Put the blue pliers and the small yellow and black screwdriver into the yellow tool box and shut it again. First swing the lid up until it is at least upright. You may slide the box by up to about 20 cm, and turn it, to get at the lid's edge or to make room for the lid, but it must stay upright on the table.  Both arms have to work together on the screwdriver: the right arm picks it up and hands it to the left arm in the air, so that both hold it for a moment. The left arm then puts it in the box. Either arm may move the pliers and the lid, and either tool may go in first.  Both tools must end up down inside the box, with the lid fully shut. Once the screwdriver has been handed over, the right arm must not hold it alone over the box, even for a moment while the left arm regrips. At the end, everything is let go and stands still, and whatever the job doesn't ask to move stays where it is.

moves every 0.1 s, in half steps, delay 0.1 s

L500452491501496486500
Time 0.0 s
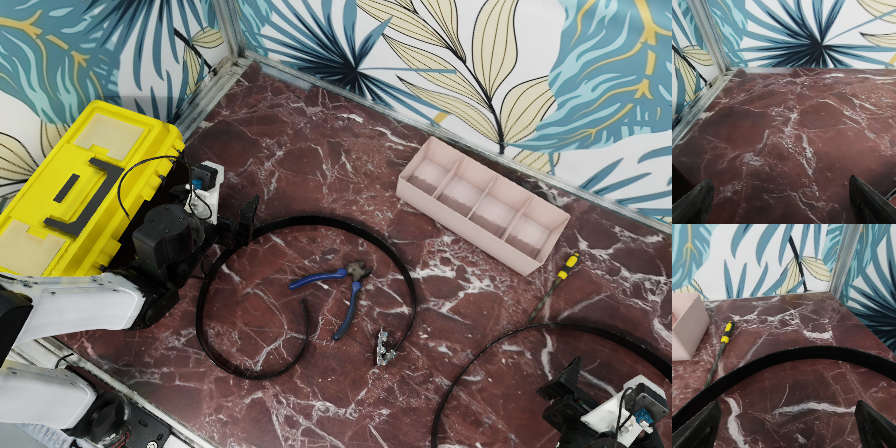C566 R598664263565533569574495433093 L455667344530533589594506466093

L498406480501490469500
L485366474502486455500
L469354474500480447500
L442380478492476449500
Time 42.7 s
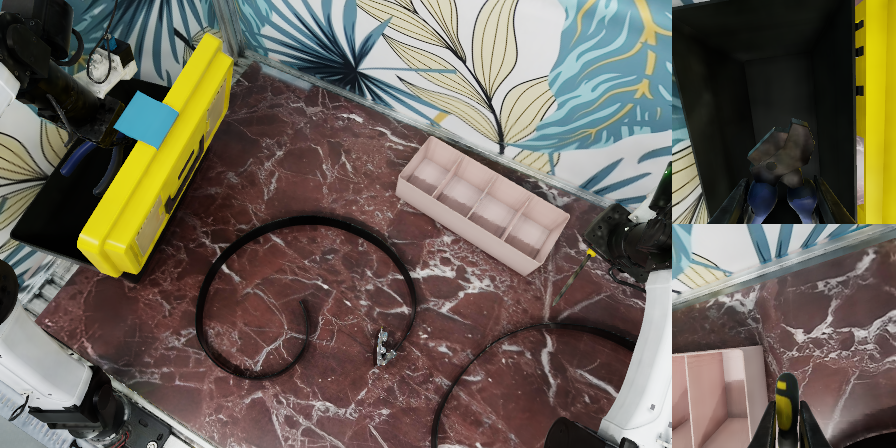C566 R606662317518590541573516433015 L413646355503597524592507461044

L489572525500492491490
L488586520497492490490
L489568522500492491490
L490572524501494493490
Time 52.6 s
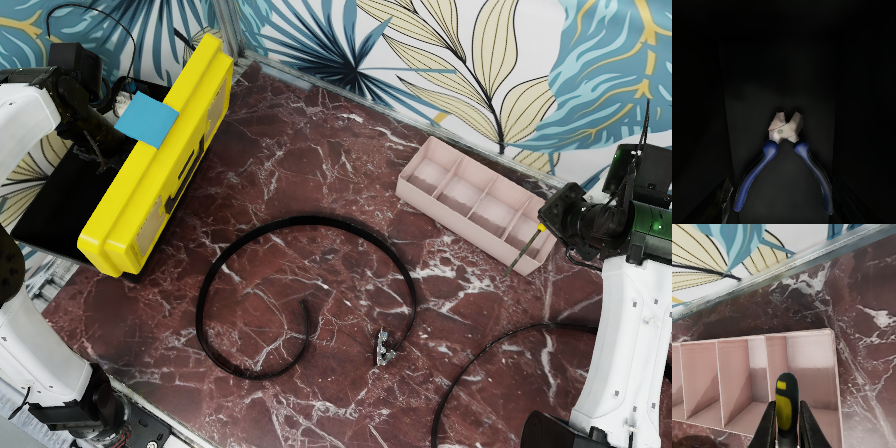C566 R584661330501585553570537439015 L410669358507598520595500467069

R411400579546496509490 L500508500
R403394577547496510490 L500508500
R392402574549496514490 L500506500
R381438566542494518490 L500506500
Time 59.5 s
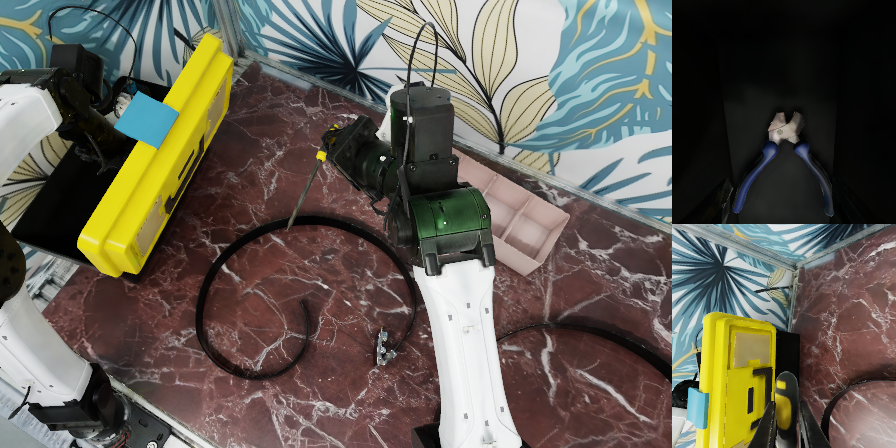C566 R498624339444548568554583485015 L410669358507598519595500467069

R375454219615500603490
R376456221613500604490
R375464224613500604490
R374474226610500603490
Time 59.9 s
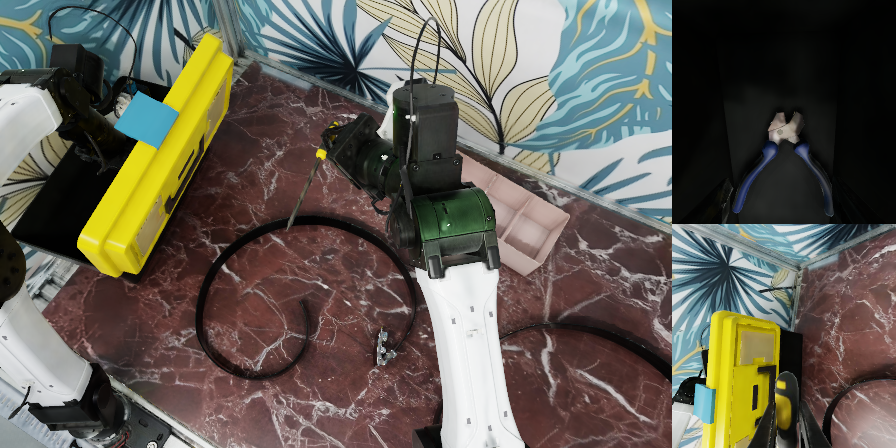C566 R499620338444546569554583487015 L410669358507598519595500467069

R374480226610500603490
R374482226609500604490
R374482226609500604490
R374482226609500604490
R374482226609500604490
R374482226609500604490
R374482226609500604490
R374482226609500604490
R374482226609500604490
R501504502497500499490 L498470501502500499500
R501506502495500498490 L499440503
R502512503490500499490 L500410504
R500534504485500497490 L500420504
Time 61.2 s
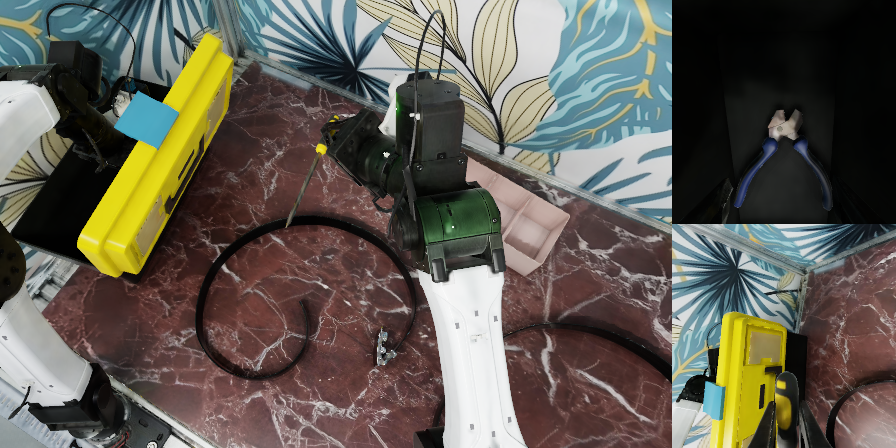C566 R499612337444541572553585493015 L410664359507598520595500467069

R499582507472500495490 L499424489501498497500
R497628511459500493490 L498426471498496497500
R496650514454500491490 L498432476
R496646514457500492490 L498444485504498495500
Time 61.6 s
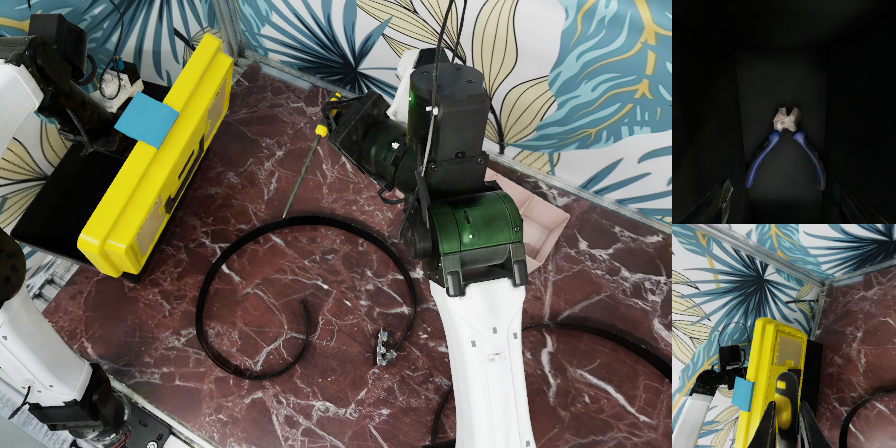C566 R499605335443536574552585498015 L410656358507598520595500467069

R498648508454500491490 L498430480506496494500
R498648508454500491490 L498434485509496495500
R498646508454500491490 L500436491510496494500
R497644511457500492490 L501448493509498495500
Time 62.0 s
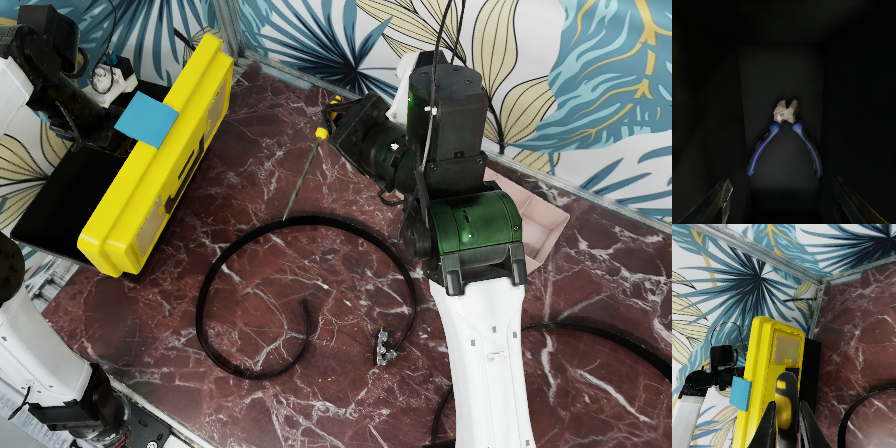C566 R499606335443538573552585496015 L410652357507598519595500468069

R497642511457500492490 L501456493509498495500
R498638501459500493490 L499432482512496493491
R501634493462500494490 L497408470516494491491
R501636486464500493490 L497382458521490488495
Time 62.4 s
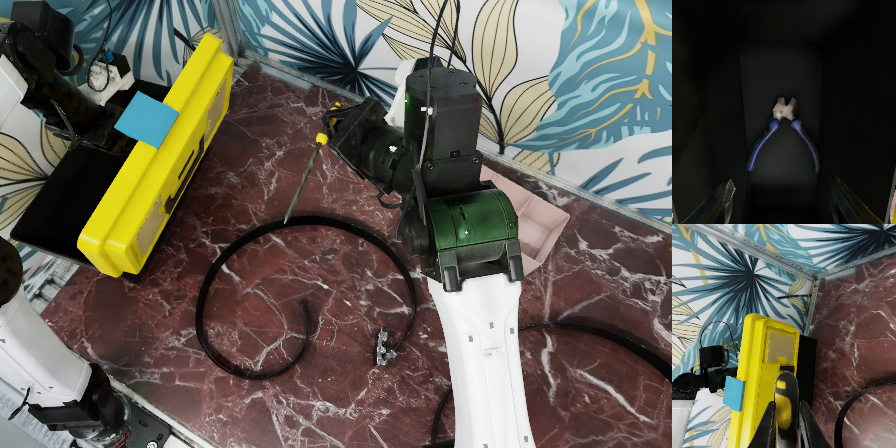C566 R499612335444544570553584490015 L409650355508598519595499469061

R502610483472500495490 L499394466520492491500
R502560492497500499490 L503398460519492489492
R502558495503500501490 L505408451518492488491
R502578487497500499490 L504404441520490487495
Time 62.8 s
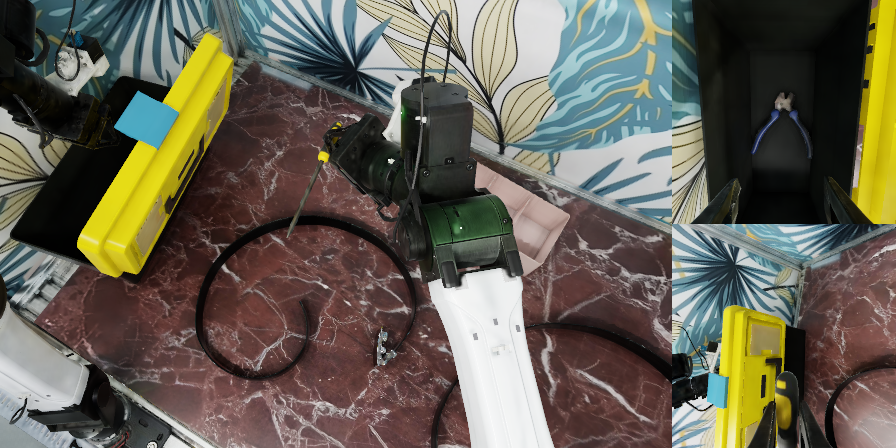C566 R500615332444545569554584488015 L409637350509596527596499472053

R501582493 L505418451519492489500
R499584494495502503490 L512422443518494488494
R496590493493502508490 L516432438515494487494
R495596487492504511490 L517430428516494484500
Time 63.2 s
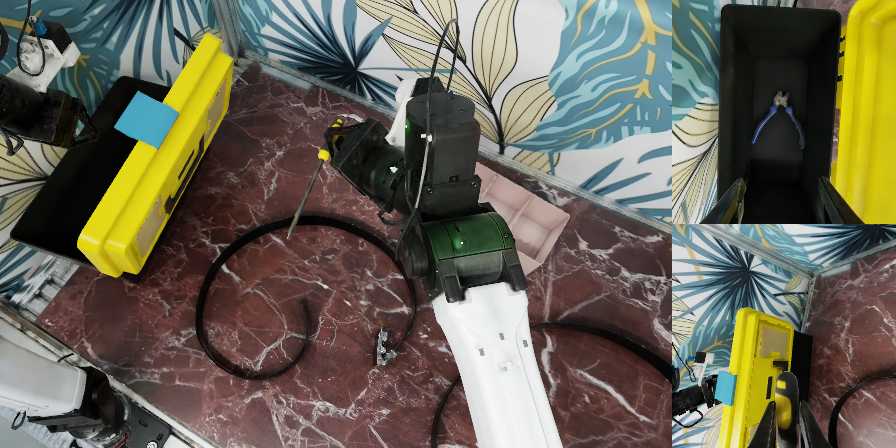C566 R500614332444539573552585495015 L409626343511593536597498475047

R494588490490502510490 L516440443515494487500
R492582486492502511490 L524438441517496486500
R489580481493502513490 L531442437516498484500
R487588473493504513490 L538440428518498483500
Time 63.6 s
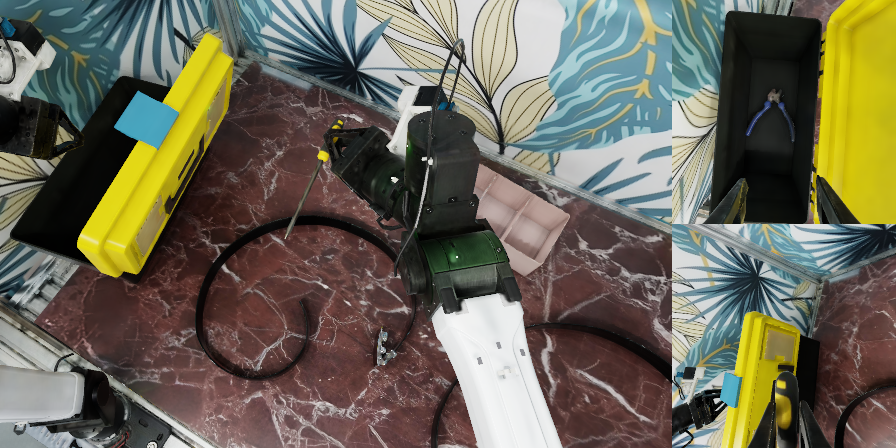C566 R500613332443531576547588499015 L411619335514589543597495477047

R486590476490502510490 L531448441515500487500
R483588473492502511490 L543450442516502484500
R481588470492502511490 L554456440515506482500
R479594463493502513490 L566456433514510481500
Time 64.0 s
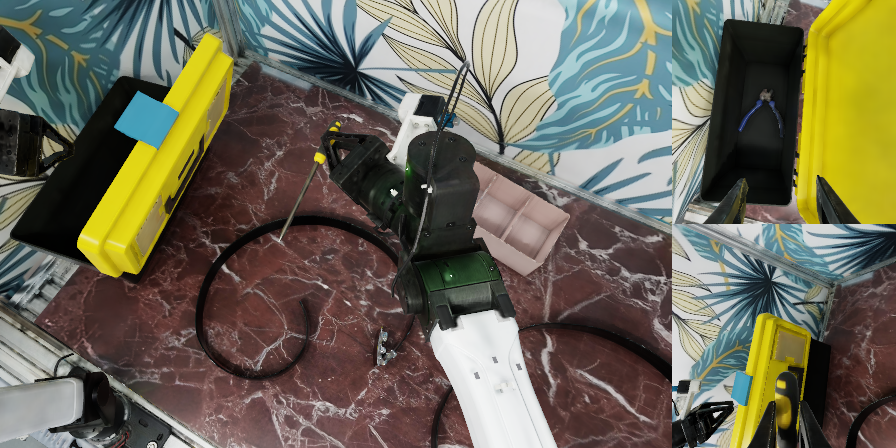C566 R498612330442522578542591505015 L415612327518585549597492477047

R482592469491502509490 L552460446515508485500
R483588466494502510490 L557462450512510484500
R484588463494504510490 L565470452508514482500
R482590455495504512490 L578470447507520480500
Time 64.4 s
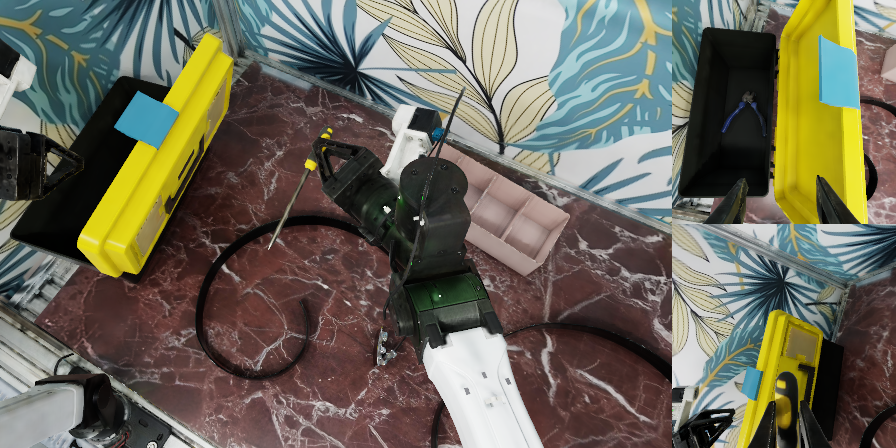C566 R496611327441513580536592512015 L424607319526581552595489471047

R483590461491504509490 L560472455506514483500
R482588460494502510490 L561474454506516483500
R484588454497502511490 L569480455501518481500
R480592445497502511490 L585482450500524479500
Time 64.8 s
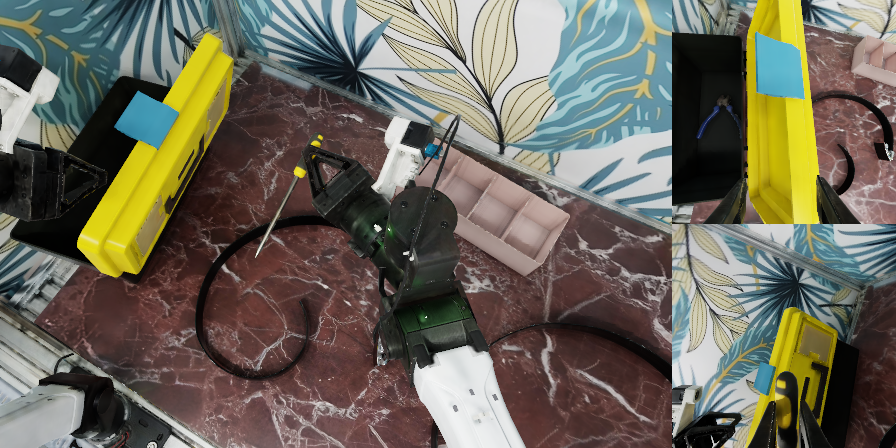C566 R493609323440503580531593519015 L434606313536579550590483461047

R484592454491502509490 L562480463501516481500
R482586451494500510490 L560486464497514483500
R482584444495500512490 L566488463495516482500
R477590435496498514490 L583492456492522482500
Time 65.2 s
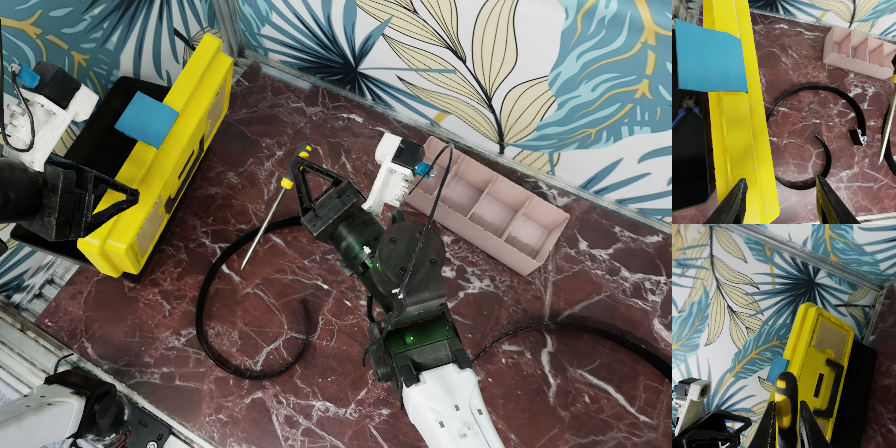C566 R489608318440493580525593527015 L445606307546579541584476452047

R480592445491498509490 L559490470496514484500
R481588442494496510490 L558496472493510483500
R482586435495496512490 L563504469488510484500
R477590426495494512490 L573508462487516485500
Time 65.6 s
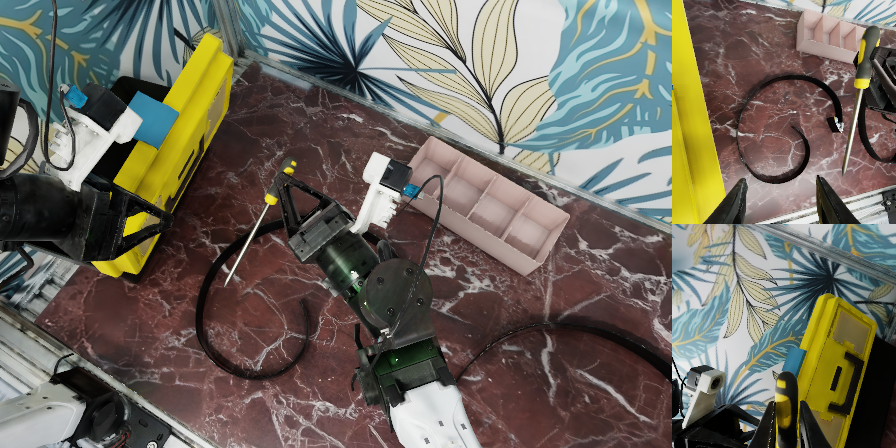C566 R485606312438482577517592535015 L455608300553579530578469446047

R480590436491494509490 L558502472489510485500
R492590454487498505490 L547502478490506487500
R506592469482502501490 L540502478491504489500
R509600475478502498490 L539502476491506489500
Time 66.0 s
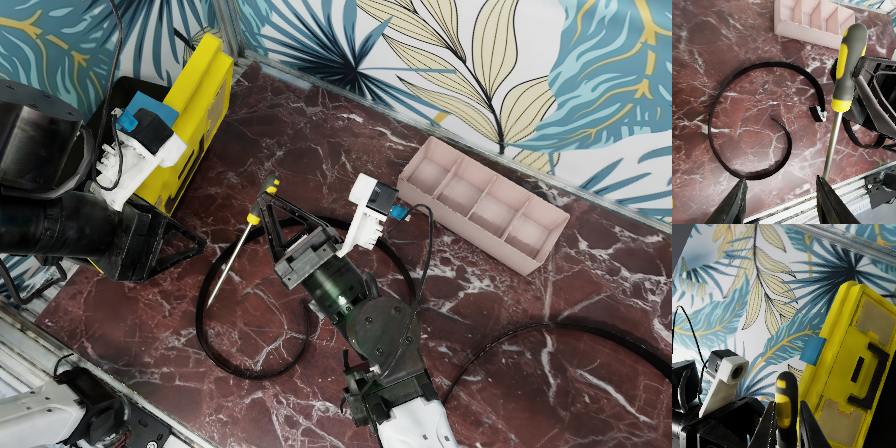C566 R482604307437473573511590542015 L462612295555581521574463444047

R506608478475502496490 L535500480492504491500
R504616479472500495490 L529498486494502490500
R503618480471500493490 L527496487494502490500
R503618480471500493490 L523494487497502490500
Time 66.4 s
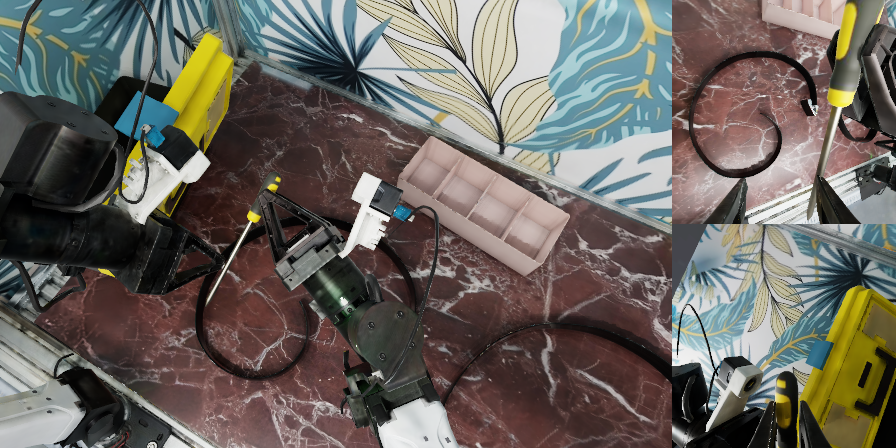C566 R482603307438472573510589543015 L466614293556581516573460445047

R503618480471500493490 L523492487497504490500
R503618480471500493490 L523494487497504490500
R503618480471500493490 L521496488497504490500
R503618480471500493490 L518492492497502490500
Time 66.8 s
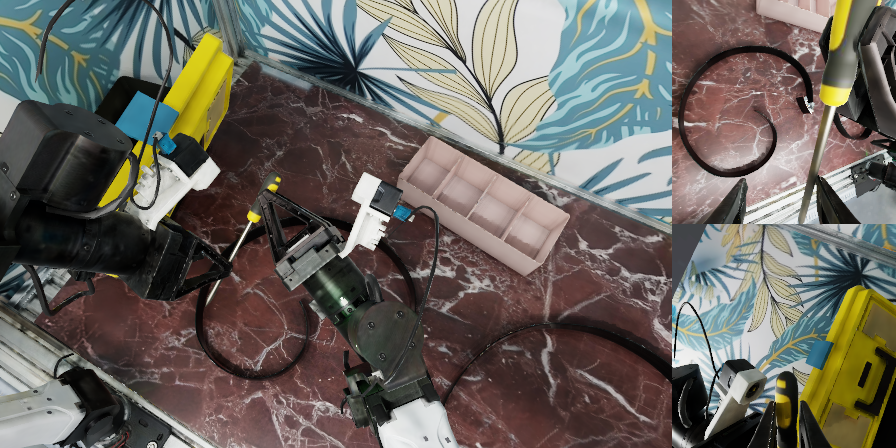C566 R482603306438472573510590543015 L468616291556582513572459445047

R502614483474500494490 L515488494500502491500
R501602486476500495490 L511484496501502490500
R502588487481500495490 L511484496501502490500
R503578489483500494490 L510484497502502492500
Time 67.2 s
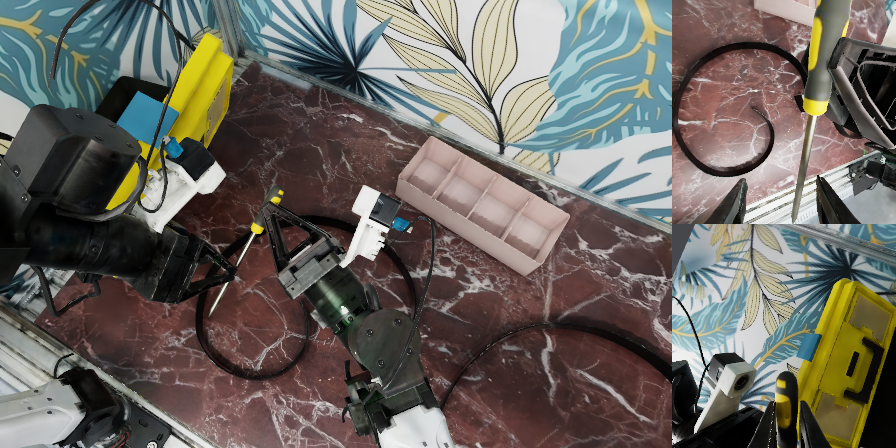C566 R482607305438475574510591539014 L469616291556582512572458446047

R501580490483500494490 L510484497502502492500
R501582490482500492490 L510484497502502492500
R501582490482500492490 L508484498504502491500
R501582490482500492490 L508482498504502491500
R501582490482500492490 L508482498504502491500
R501582490482500492490 L507484496504502491500
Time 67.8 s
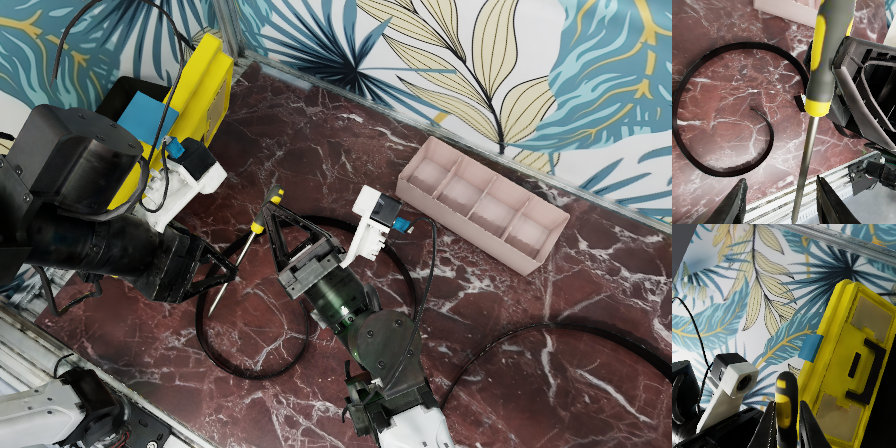C566 R482608305438475574510591539014 L469616291556582512572458446047

R500576491483500494490 L507484496502502492500
R501558493486500496490 L507484496502502492500
R500538496491500496490 L507482496504502491500
R501528497494500497490 L507484496502502492500
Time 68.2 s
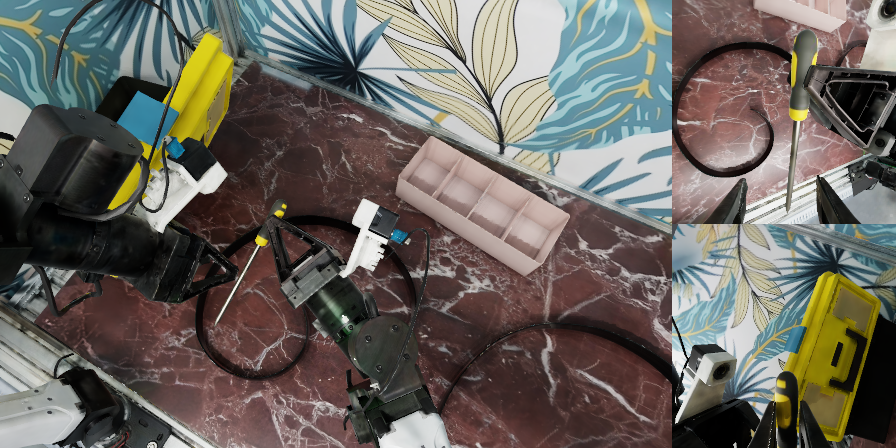C566 R482614304438480576512593535014 L469616291556582512572458446047

R501528497494500497490 L507482496502502492500
R501528497494500497490 L507482496504502491500
R501528497494500497490 L507482496504502491500
R501528497494500497490 L507482496502502492500
R501524497495500498490 L507484496502502492500
R502516499 L507482496504502491500
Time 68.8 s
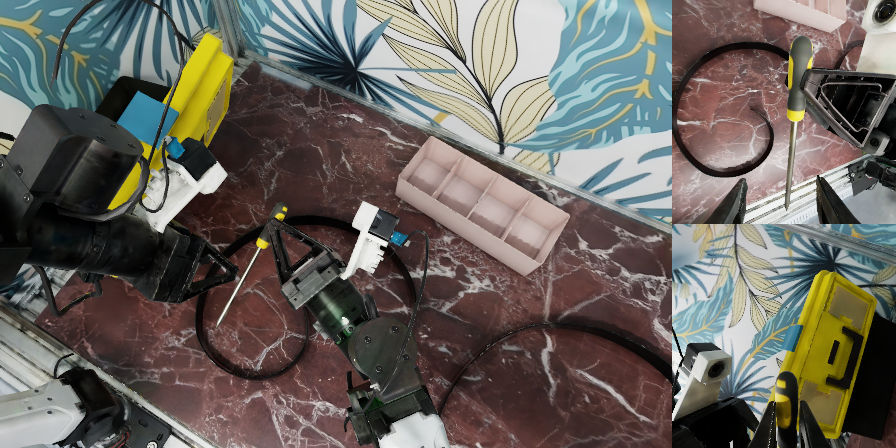C566 R483616304438481576512594533014 L469616291556582512572458446047

R500508500 L507482496504502491500
R500506500 L507482496504502491500
R500506500 L507484496502502492500
R500506500 L507482496502502492500
R500506500 L507484496502502492500
R500506500 L505484497502502492500
R500504500 L505484497502502492500
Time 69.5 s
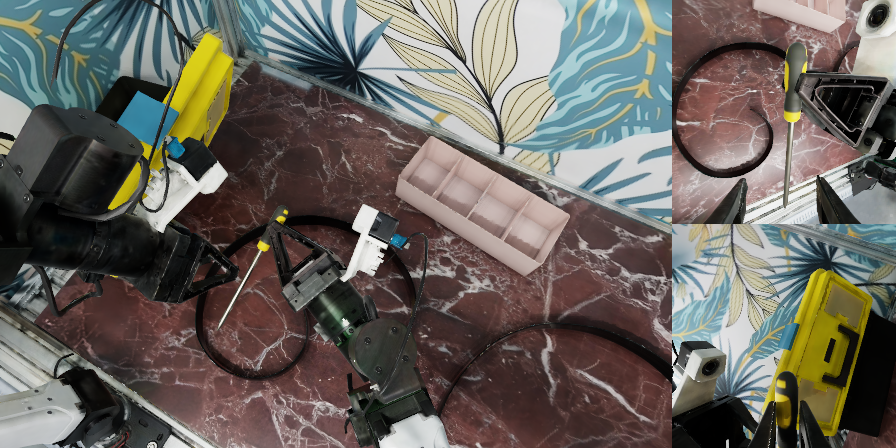C566 R483617304438482576513594532014 L469616291557581512572457446047

L505484497502502492500
L505484497502502492500
L505484497503502494500
L503486498503500494500
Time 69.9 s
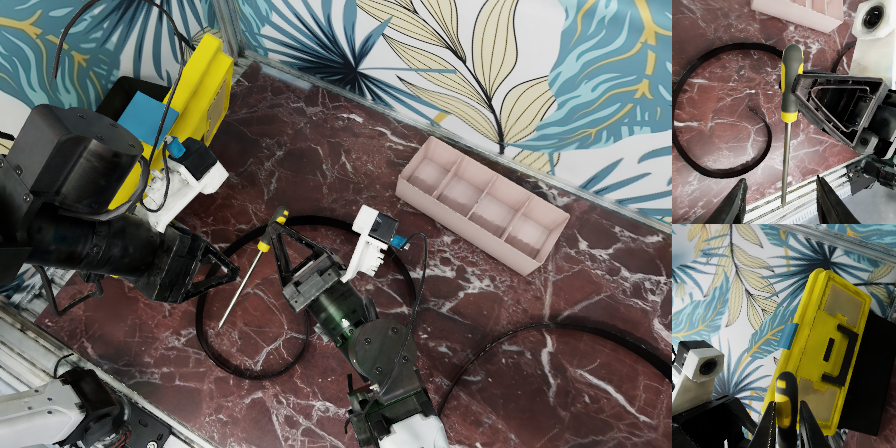C566 R483617304438482576513594532014 L470616290558581511572457445047

L502486499503500494500
L502486499503500494500
L501488497503500494500
L501488497
L514510501
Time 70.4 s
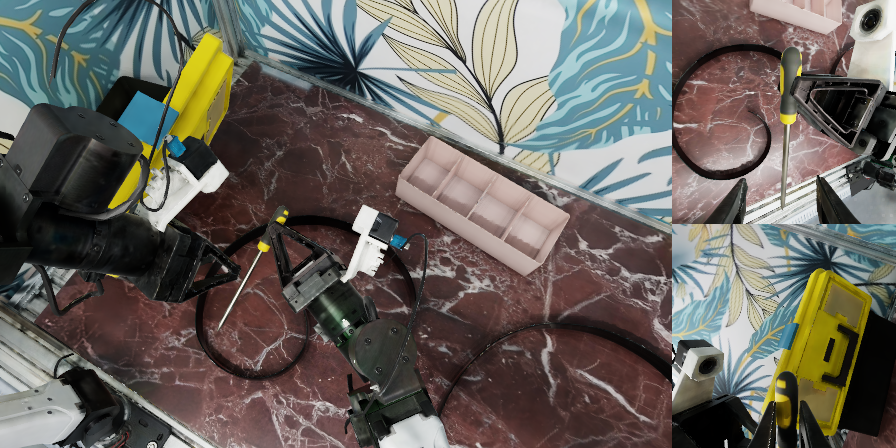C566 R483617304438482576512594532014 L470616291558580512571456445047

L525530504
L528534505
L529526511504500495500
L529514516508498493500
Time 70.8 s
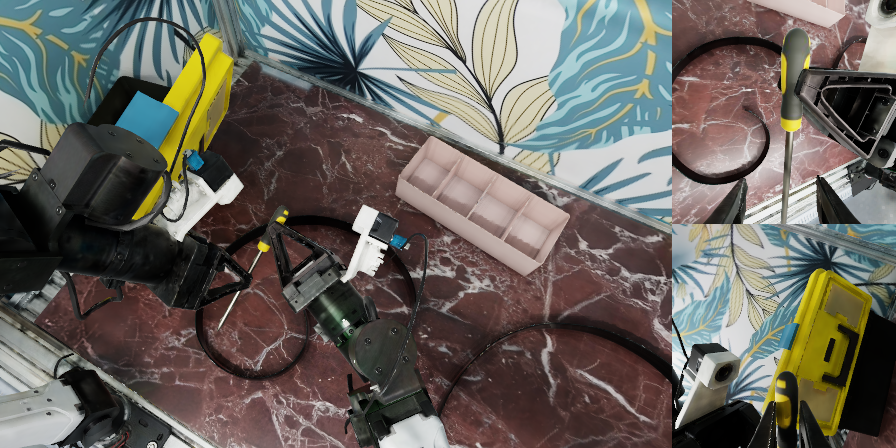C566 R483617304438482576512594532014 L473622290558581509571455445047

L527516515507498496500
L521514513505498497500
L518512515505496497500
L515512515505496497500
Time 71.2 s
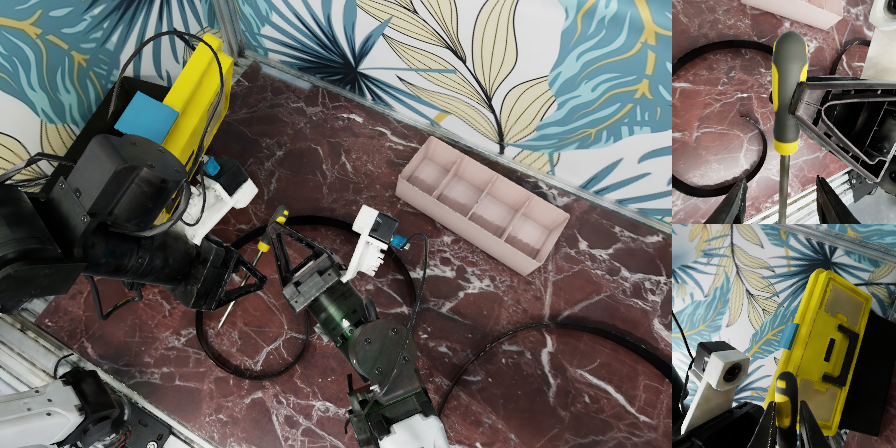C566 R483617304438482576512594532014 L476625291559580510570455445047

L516514512
L515512510
L515510510
L513510511
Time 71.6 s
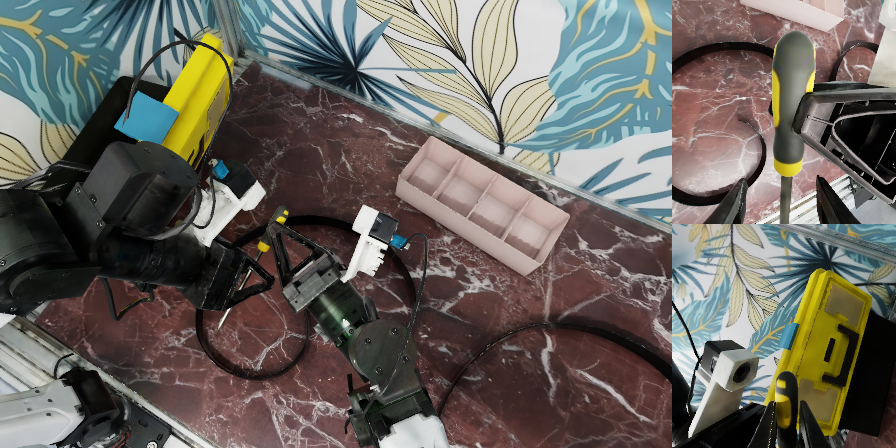C566 R483617304438482576512594532014 L478627291560579510570454445047

L510506510504498500460
L505504509504498500460
L504500507504498500473
L502500508503498501494
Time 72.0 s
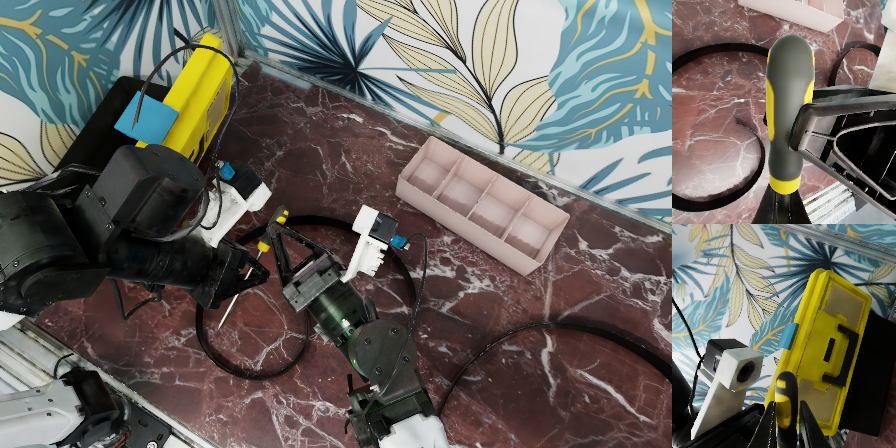C566 R483617304438482576512594532015 L479628291560579510569455443004

L500500509
L500500509
L500500509
L500500509
L500500509
L502500508
L502500508
L502500508
L502500508
L502500508
L502500508
L502500508
L502500508
L501500506
L501500506
L501500506
L501498506
L501498506
L500498504
L500498504
L500498504
L500498504
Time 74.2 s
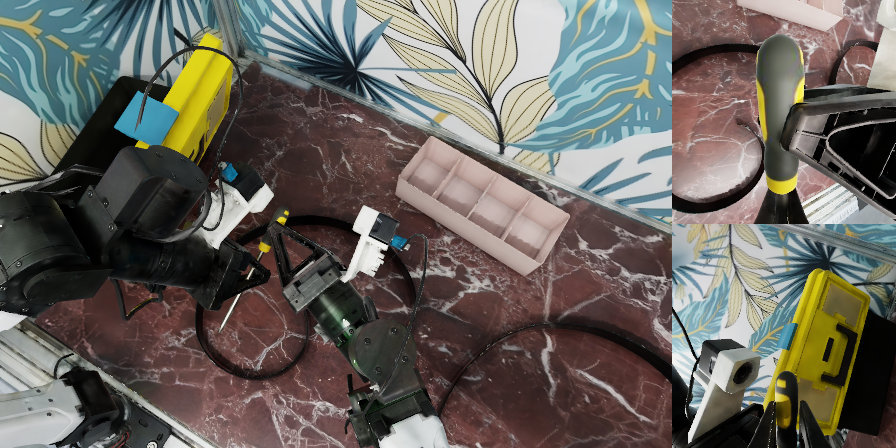C566 R483618304438482576512594532015 L479628291560579510569455443004

L500498504
L500498504
R498498501502498499528 L500498504
R498498501502498499528 L500498504
R498498501500498500522
L499494498503504498497
R498506501493498504500 L500494496503508498497
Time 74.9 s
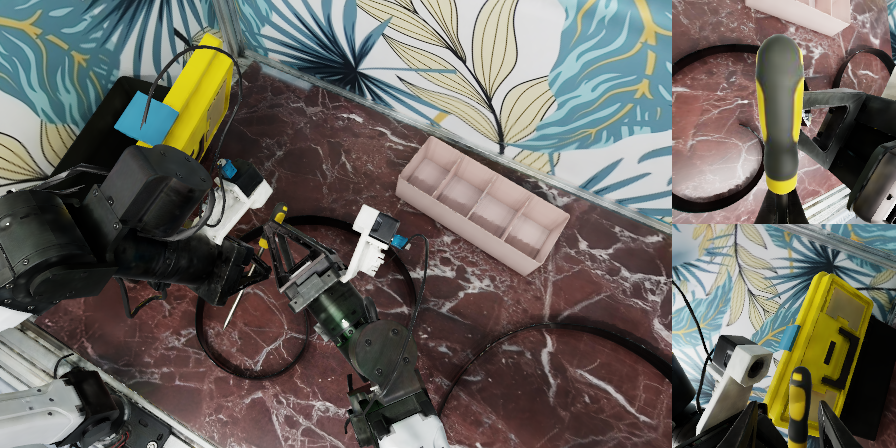C566 R483616304438481576515592535041 L479629293559580512572455447004

R498506501491498505500 L499494494504508500497
R518512479491498505500 L499494494504508500497
R535518455491496505500 L499494494504508500497
R550524438491496505500 L499494494503508498497
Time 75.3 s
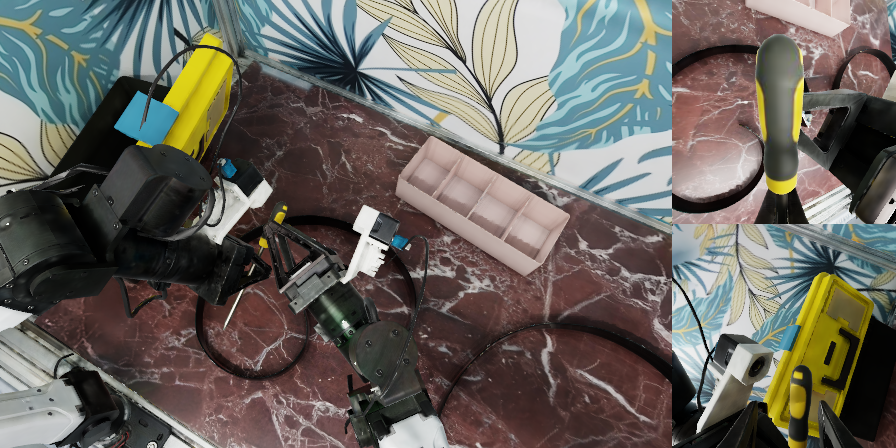C566 R483619302438482576516593534041 L479629293559580513572455447004

R558508428494498506500 L482476508508504502497
R562492431498498508500 L462456521510502506497
R560492427499498510500 L445438533513498511497
R543496446496496509500 L453454522510502510497
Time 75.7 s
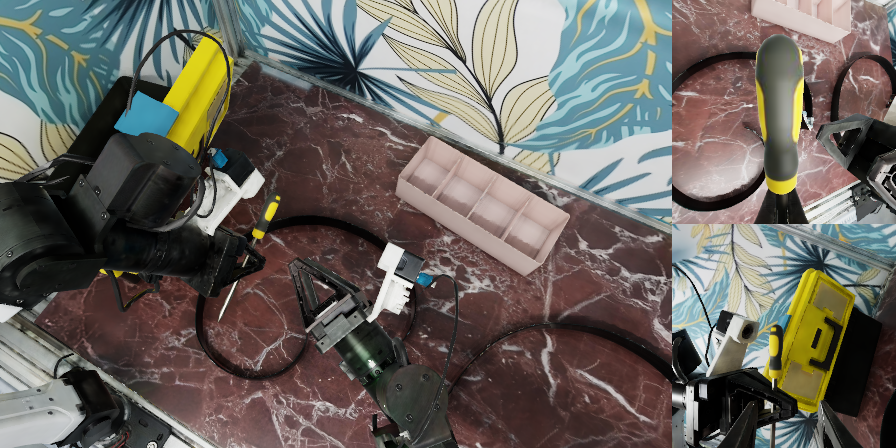C566 R492621291438483577517592534041 L476622298559579518574457448004

R525498467494496510500 L448468513508502514497
R510496485491496509500 L439474509507502517497
R508500489491496509500 L432458517511500515497
R509504491489496509500 L446464510509502511497
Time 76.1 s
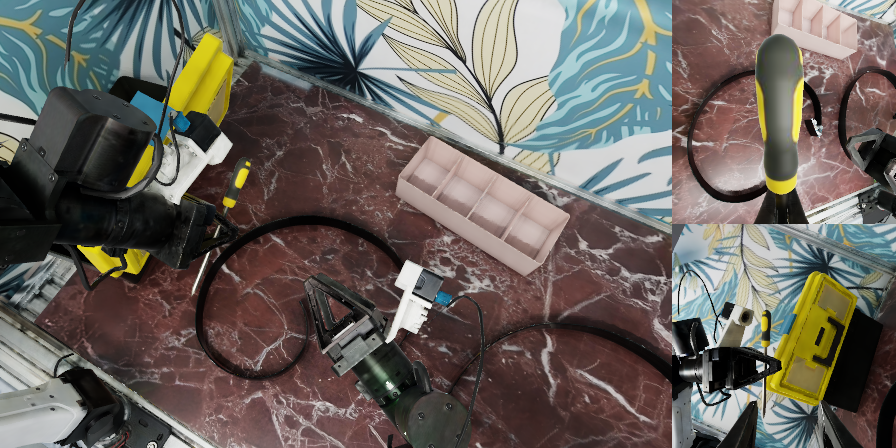C566 R494621289438481576516592536041 L468615303555580526578462450004

R509504491489496509500 L444466506510502510497
R509506492489496509500 L438470505511502512497
R509504492489498509500 L431458511516500512497
R509504492489498509500 L447466504512502509497
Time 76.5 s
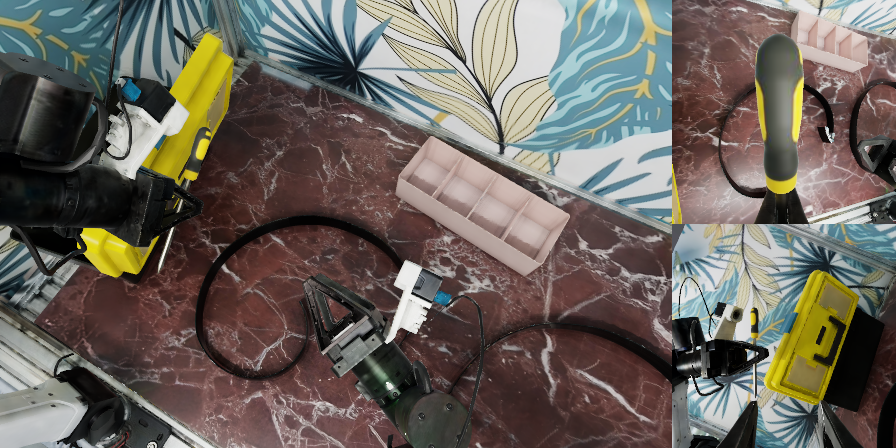C566 R494620288437481575516592537041 L459608307551579535582468452004

R509506492489498509500 L446466502513502511497
R509506492489498509500 L440470504514500513497
R509506492489498509500 L426460511518498513497
R509506492489498509500 L446470505516502512497
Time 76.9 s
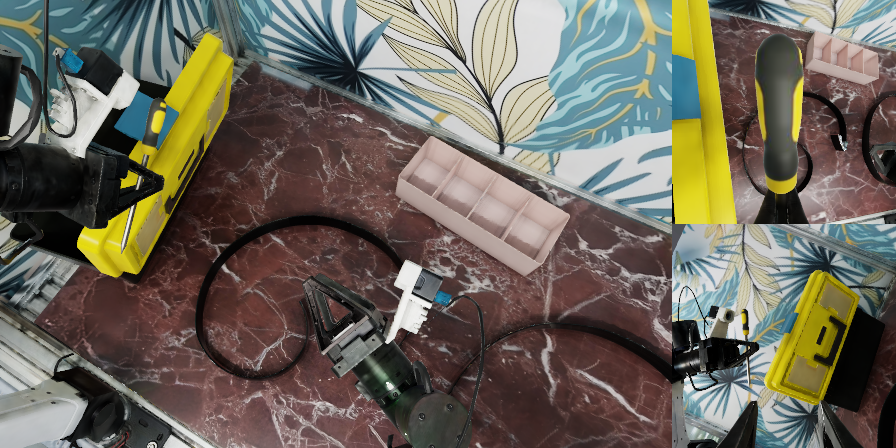C566 R494620288437480575516591537041 L450601311546577545586475455004

R509506492489498509500 L445478508515502515497
R509508492487498510500 L442486512514500517497
R509508492487498510500 L426482523515496519497
R509508492487498510500 L447486516512500516497
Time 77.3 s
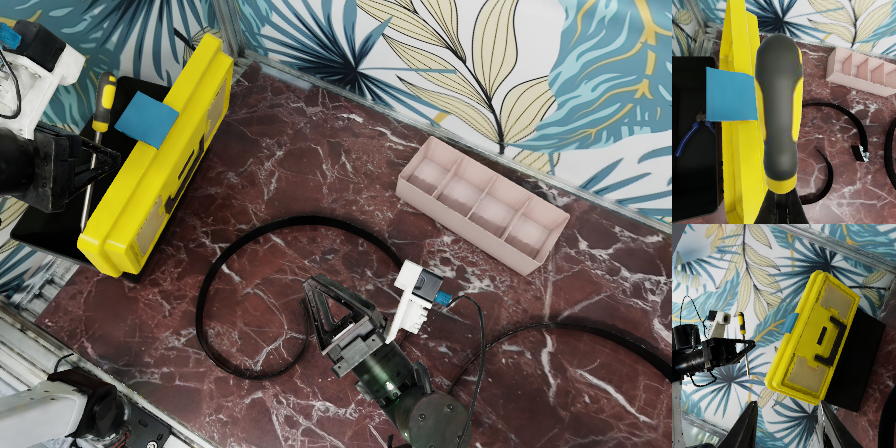C566 R494620288437480575516591537041 L439597316538575554590484459004

R509508492488498507500 L455504523505502518497
R509508492488498507500 L457524529497502520497
R509504495490498506500 L444534543494498522497
R507504496490498506500 L459528532495502519497
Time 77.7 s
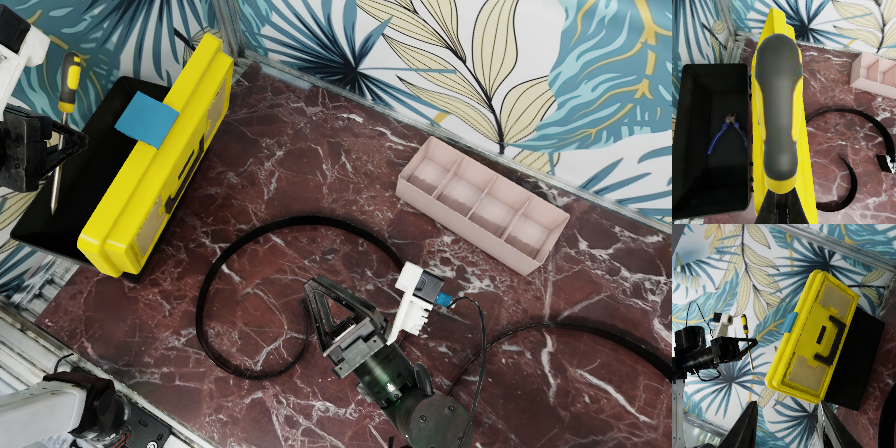C566 R494620288437480575515592536041 L429599323528578556593492465004

R507506496490498506500 L464536529492504518497
R507506496490498506500 L466542530491506517497
R507506496490498506500 L458556540486502517497
R507506496490498506500 L470550533487504514497
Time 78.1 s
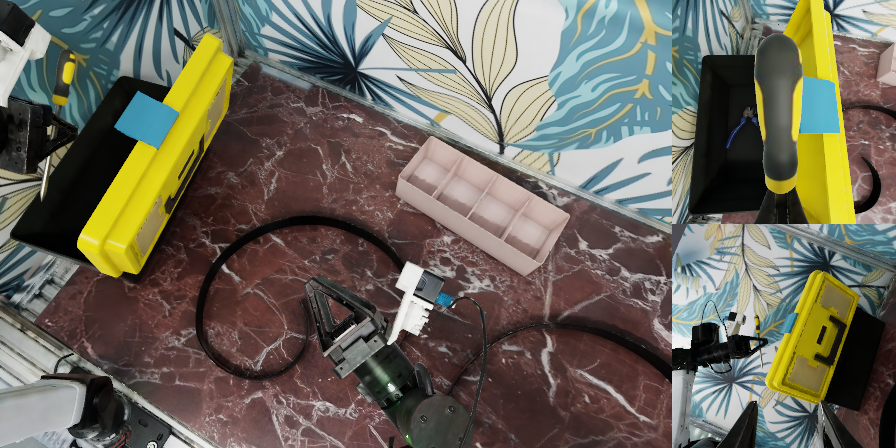C566 R495620288437480575515592536041 L423606329521583552595497468004

R507506496490498506500 L472556532485504513497
R505506497491498505500 L472558532485506513497
R502508499493500504500 L464570534482504512497
R502508499494500501500 L473560526485504511497
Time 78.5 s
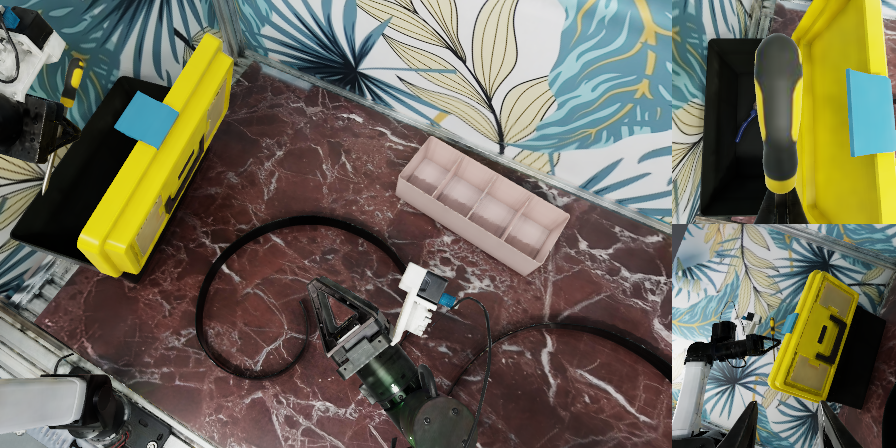C566 R495620287437481576513593535041 L419613334516587546595499469004

R502508499 L476564523483506510497
R499508498 L478566522483506510497
R499506498 L472578525480506509497
R499506498 L478568517482506508497
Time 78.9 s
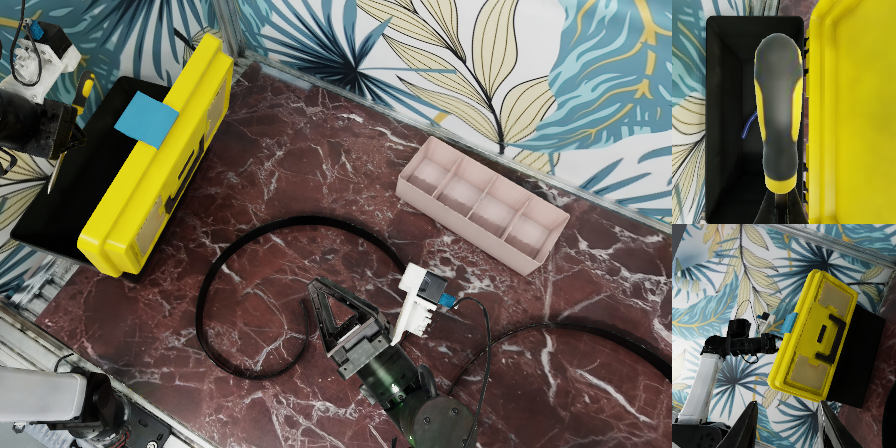C566 R495620287437481576513593534041 L414623338512592538596500471004

R499506498 L480570513482506508497
R499506498 L481570511482506508497
R499506498 L476584511479506507497
R499504498 L481570506481506506497
